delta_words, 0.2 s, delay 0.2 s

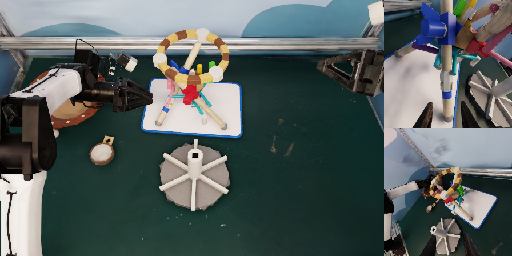R 248 357 368, -74 36 57, 67 49 56, 31. L -118 613 498, 97 23 3, 13 -46 -88, 37. Camera 703, 1 84 54, 100 -1 0

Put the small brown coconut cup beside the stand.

R right 0 open 1 L left 8 up 2 near 13 tipnear 4 ccw 1 tipleft 6 open 1
